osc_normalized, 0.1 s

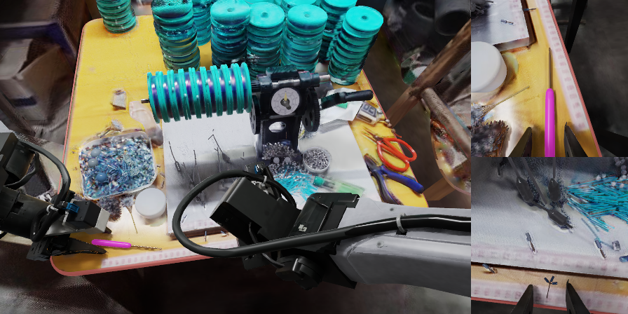R 225 -73 14, 40 7 -91, 19 -98 1, 29. L 232 195 14, -12 -69 -71, -99 17 0, 29. Camera 43 -4 560, 53 -6 -85, -7 -100 2

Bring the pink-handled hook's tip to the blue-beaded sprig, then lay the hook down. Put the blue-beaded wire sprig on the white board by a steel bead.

[0.000, 0.000, 0.000, 0.000, 0.000, 0.000, 0.40, 0.000, 0.000, 0.000, 0.000, 0.000, 0.000, 0.40]
